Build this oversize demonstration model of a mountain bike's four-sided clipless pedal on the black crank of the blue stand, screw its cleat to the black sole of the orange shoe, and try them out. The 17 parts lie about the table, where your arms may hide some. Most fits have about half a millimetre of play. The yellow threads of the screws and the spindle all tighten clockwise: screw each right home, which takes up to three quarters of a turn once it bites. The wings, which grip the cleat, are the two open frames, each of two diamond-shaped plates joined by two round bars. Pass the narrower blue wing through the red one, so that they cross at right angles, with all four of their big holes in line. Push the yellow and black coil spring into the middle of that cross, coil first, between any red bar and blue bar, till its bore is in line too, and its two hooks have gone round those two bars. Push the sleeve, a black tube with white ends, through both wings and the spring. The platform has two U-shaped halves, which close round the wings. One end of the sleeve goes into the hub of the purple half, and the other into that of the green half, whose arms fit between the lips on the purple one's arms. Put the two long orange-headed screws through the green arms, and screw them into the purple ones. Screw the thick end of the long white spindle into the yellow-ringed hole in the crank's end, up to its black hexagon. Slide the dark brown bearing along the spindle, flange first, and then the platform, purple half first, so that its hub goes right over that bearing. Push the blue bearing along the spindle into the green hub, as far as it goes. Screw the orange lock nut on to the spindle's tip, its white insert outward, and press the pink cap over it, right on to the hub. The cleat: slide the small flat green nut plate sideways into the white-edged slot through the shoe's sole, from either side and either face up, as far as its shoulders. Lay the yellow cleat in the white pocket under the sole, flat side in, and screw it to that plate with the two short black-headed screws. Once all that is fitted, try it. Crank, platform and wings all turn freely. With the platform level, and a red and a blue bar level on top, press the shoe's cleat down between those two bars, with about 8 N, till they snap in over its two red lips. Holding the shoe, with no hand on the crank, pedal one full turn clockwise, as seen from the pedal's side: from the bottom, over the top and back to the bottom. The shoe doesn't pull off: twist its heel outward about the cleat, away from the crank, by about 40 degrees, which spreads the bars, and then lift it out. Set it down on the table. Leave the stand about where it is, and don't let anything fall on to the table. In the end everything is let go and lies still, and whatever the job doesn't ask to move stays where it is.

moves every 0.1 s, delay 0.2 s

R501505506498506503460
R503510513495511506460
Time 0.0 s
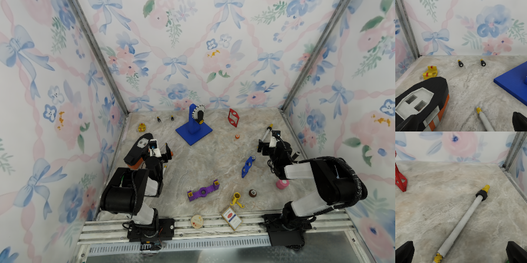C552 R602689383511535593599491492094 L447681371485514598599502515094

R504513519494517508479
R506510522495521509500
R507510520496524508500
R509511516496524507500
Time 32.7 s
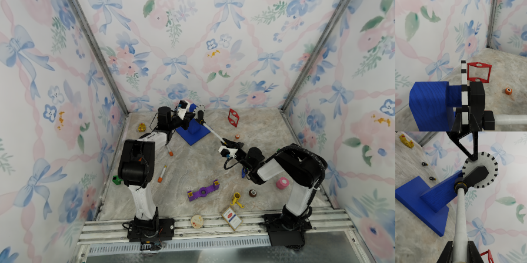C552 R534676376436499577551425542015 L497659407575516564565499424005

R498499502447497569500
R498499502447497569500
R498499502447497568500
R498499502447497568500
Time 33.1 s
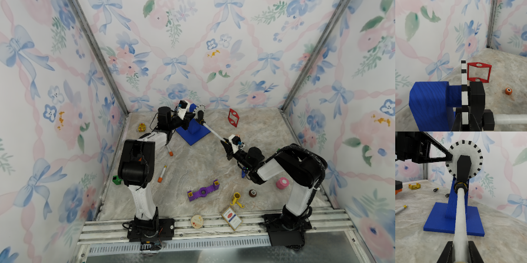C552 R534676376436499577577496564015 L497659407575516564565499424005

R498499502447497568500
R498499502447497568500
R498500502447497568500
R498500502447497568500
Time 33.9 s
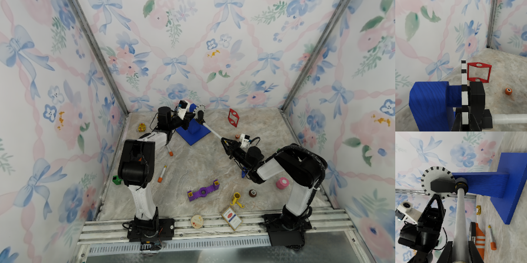C552 R533675376437500577499600499015 L497659407575516564565499424005

R498500501487499516500
R499500501493499508500
R499500501496499504500
R499500501498499502500
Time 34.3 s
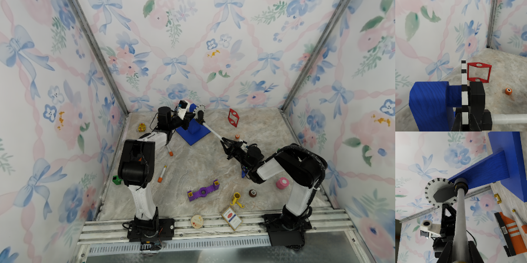C552 R533675376437500577469591474015 L497659407575516564565499424005

hold
hold
hold
R499500500500499499521
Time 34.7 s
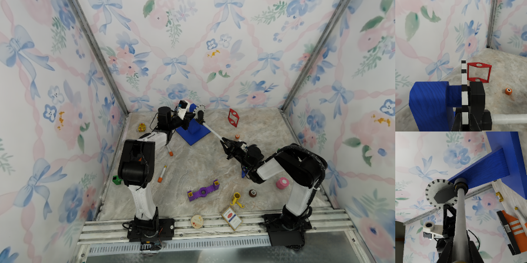C552 R533675376437500577466590472015 L497659407575516564565499424005

R499500500500499500521
R499501500500500499514
R502504499
R502505499
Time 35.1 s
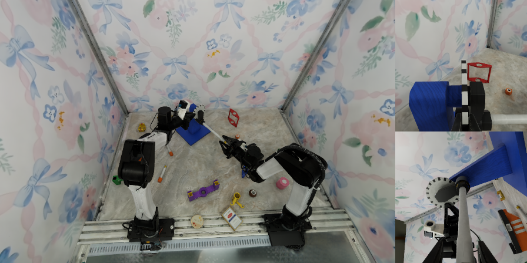C552 R532674376436499576466590472035 L497659407575516564565499424005

R502504499
R502503499512502483500
R502503499524502467500
R502503498535502454500
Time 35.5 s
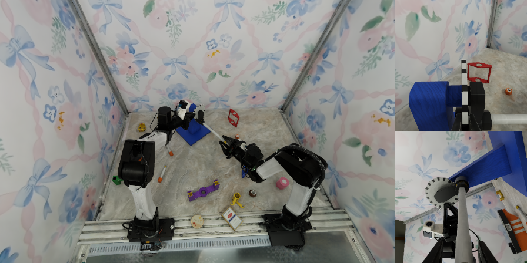C552 R532674376435500576467590473035 L497659407575516564565499424005

R502503498540502447500
R502503498543503444500
R502502498544503442500
R502502498545503441500
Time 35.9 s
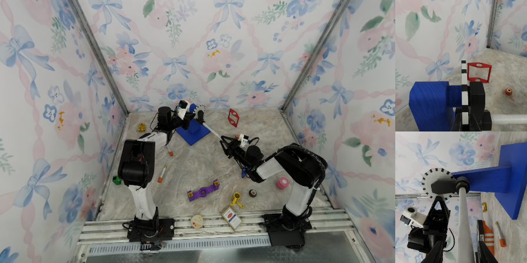C552 R532674376435499576504600504035 L497659407575516564565499424005

R502502498545503440500
R502502498546503440500
R502502498546502440500
R502502498533502457500
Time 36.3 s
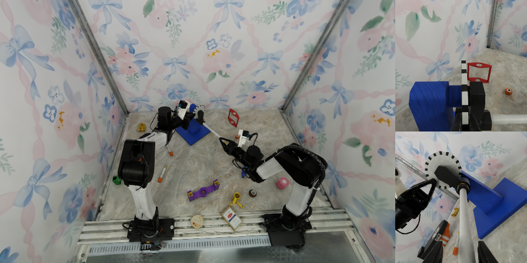C552 R532675377435499576552573545035 L497659407575516564565499424005

R502502498520501473500
R502502498510501486500
R502503498505501493500
R502502498503501496500
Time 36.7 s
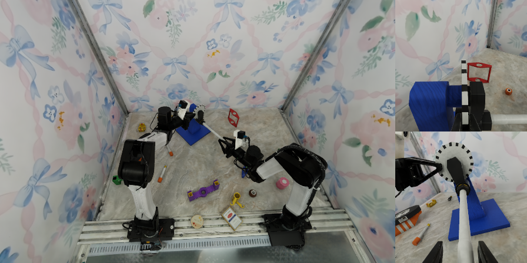C552 R532675377435499576572531562035 L497659407575516564565499424005

R502502498
R501501499
hold
hold
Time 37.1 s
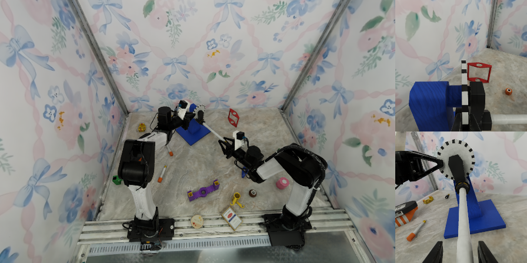C552 R533676376435500576574525563035 L497659407575516564565499424005

hold
hold
hold
hold
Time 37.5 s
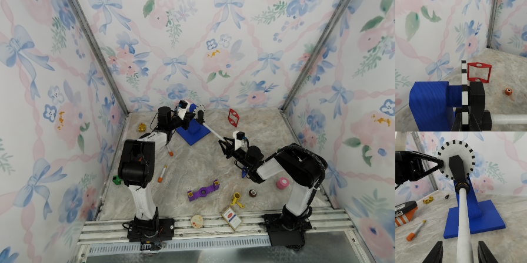C552 R533676376435499576574524563035 L497659407575516564565499424005

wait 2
R501502500
R502502500
R504502501
R504502501
R503501501
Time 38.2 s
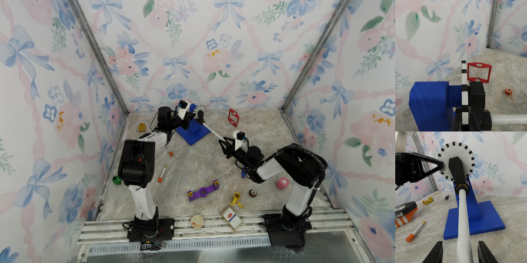C552 R533675376435499576574524563035 L497659407575516564565499424005

hold
hold
hold
R500500500499499500495
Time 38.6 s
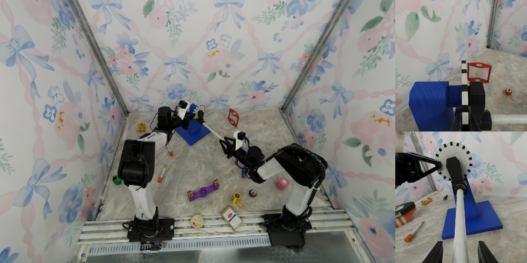C552 R534675377436499577574524562035 L497659407575516564565499424005

R500500500499499500495
R500500500499499500490
R499501500499499500490
R499501500499499500490
R499501500499500500490
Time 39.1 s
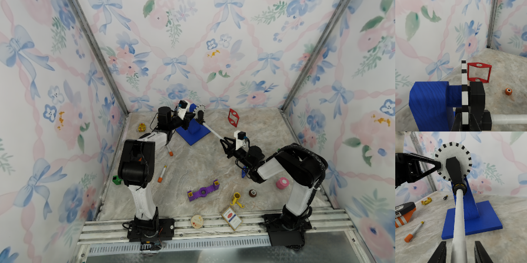C552 R534675377436499577574525562026 L497659407575516564565499424005

R500501500499500500490
R500500500500500500492
R500500500500500500493
R500500500500500500495
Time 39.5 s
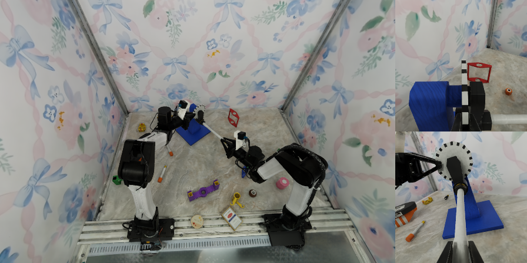C552 R534676377435499576574525563015 L497659407575516564565499424005

R500500500500500500495
R500500500500500500505
hold
hold
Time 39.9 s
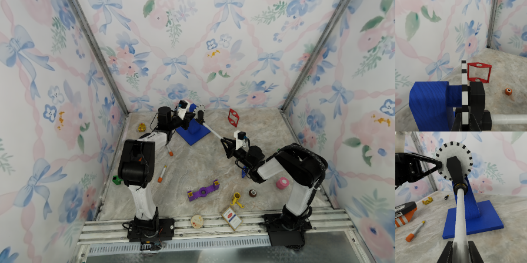C552 R534676377435499576574525563015 L497659407575516564565499424005

hold
R500500500487500516500
R500500500475499532500
R500500500464499546500
R500500500459498552500
R500501500456498556500
R500502500454498559500
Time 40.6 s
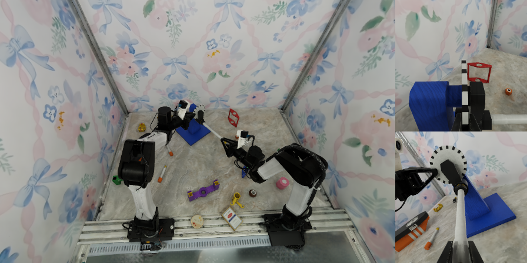C552 R534675377436499576563556554015 L497659407575516564565499424005

R500502500465498544500
R500501500477499529500
R499501500487499516500
R499501500493500509500
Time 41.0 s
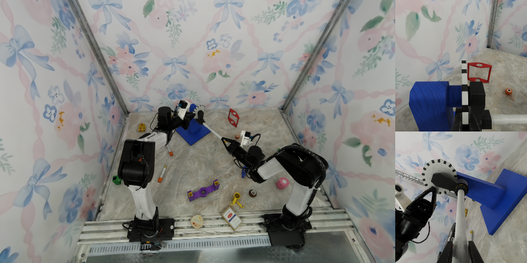C552 R534675376436499577528593524015 L497659407575516564565499424005

R499501500495500506500
R499501500497500504500
hold
hold
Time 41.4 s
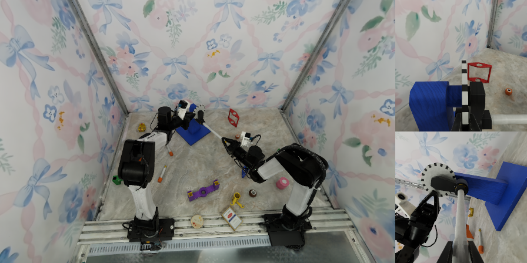C552 R534675376436500577520597517015 L497659407575516564565499424005

hold
hold
R500500500500500499527 L500500500500501500519
R500501500501500499527 L500500500500501500519
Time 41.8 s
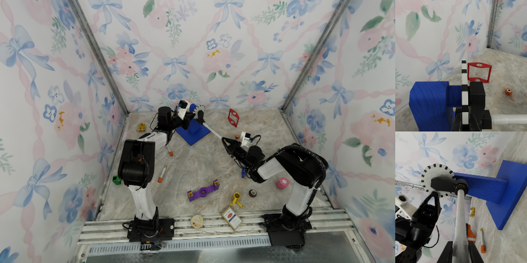C552 R534675376436500577518597515015 L497659407575516564565499424005

R500500500501500498518 L500498500503501502513
L501493501507501503500
L501492501508502503500
L501492501508501502500
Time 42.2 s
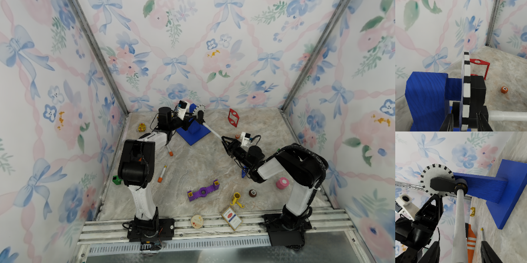C552 R534675376436500577517598514041 L497662406575520563566491425023

R504500495 L494491498507501502500
R508500489 L488490493506501501500
R514500481 L480490487504500501500
R518494475 L472489484502499501500
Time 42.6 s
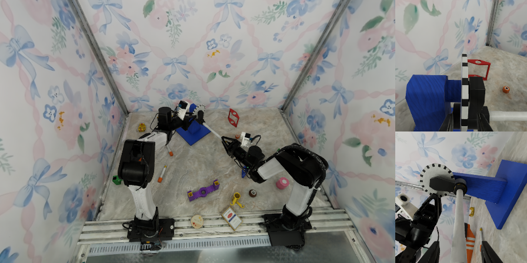C552 R534676376436501577519597514042 L496661406575519563565495424024

R516489473500499499500 L464487483499495503500
R512490472498499496500 L460490482496492504500
R507492474496498494500 L461495483493491505500
R502502475491498490514 L461501482489489506500
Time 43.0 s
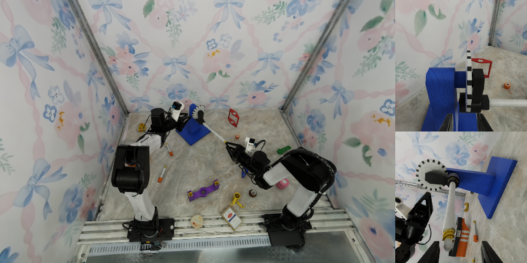C552 R539677368436505577521597511042 L488657402573518566568498427024

R497514475486498486514 L459508482486487507500
R497520478485498485508 L463512483485487507500
R502524476484499483500 L463515479485486507500
R506526475483499482500 L462517475484486508500
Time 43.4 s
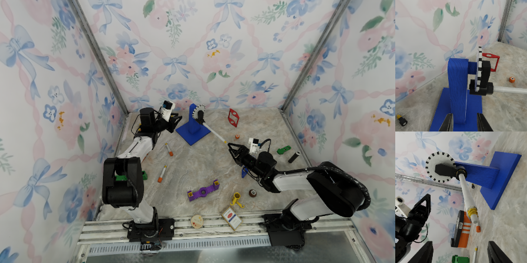C552 R540672361434510574526596510055 L476652396564525572575497434024

R506520475485499483500 L465517475484487508500
R510516473487499483500 L465516472484487508500
R513517470487499482500 L466517468483487508500
R516518468487499482500 L466518466483487508500
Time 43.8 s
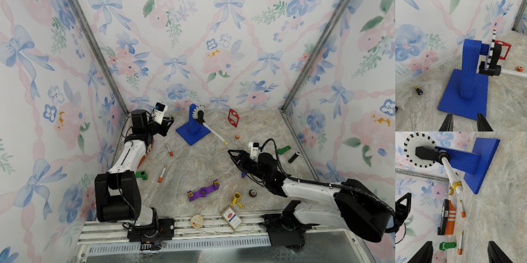C552 R541675352435529570539592499055 L466652389553537576583496444024

R519517466488498482500 L467519462483488508500
R523518465488498482500 L470522459482488507500
R526519462488498481500 L471524457481488507500
R526519464489498481500 L473524454481489507500
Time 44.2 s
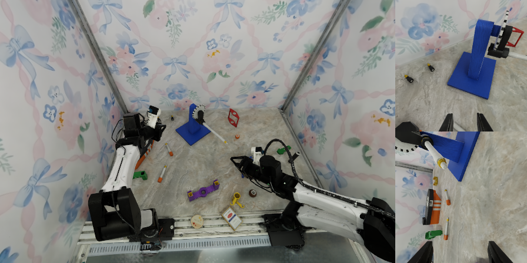C552 R545677343438544565552585493055 L457652379541549577589496455024

R526519466489498480500 L475523453482490507500
R527520468489498480500 L476524451481490507500
R521515478492499485500 L484521464485493505500
R518513483493498486500 L486521463484493504500
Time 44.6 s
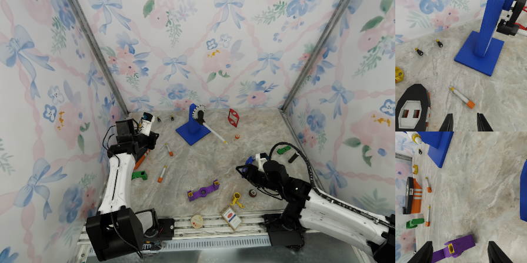C552 R551681332443559558565575488055 L450654366530560574593497464024

R515512485494498485500 L486522459484493504500
R513510485494497484500 L484521452483492505500
R510506489496498488500 L488518462486494504500
R512507491496498487500 L490518461485494504500
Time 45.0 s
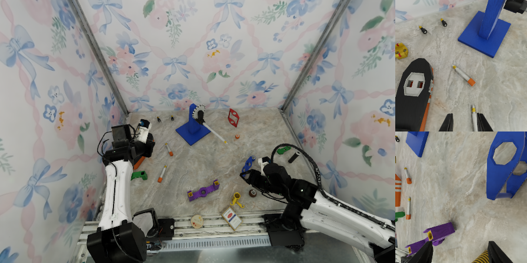C552 R556685326450569552575565486055 L447657356523569569596498471024

R512506491496497486500 L491521458484494504500
R511506489495496485500 L489521451483493504500
R509503492497497488500 L492517460486494503500
R512505490496496486500 L495515474489496502500
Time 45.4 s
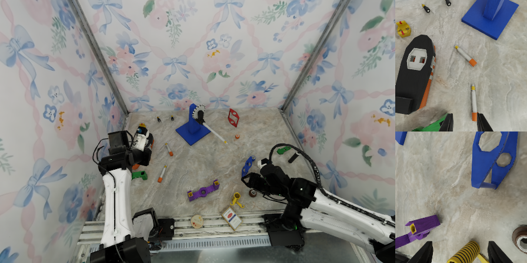C552 R558688323457578546583554486055 L444658345516576563597499476024

R515506488495495482500 L498514486491498500500
R517506485494493478500 L498513491492499500500
R520506484493492476500 L498511494493499500500
R518503488496495482500 L498510495494499500500
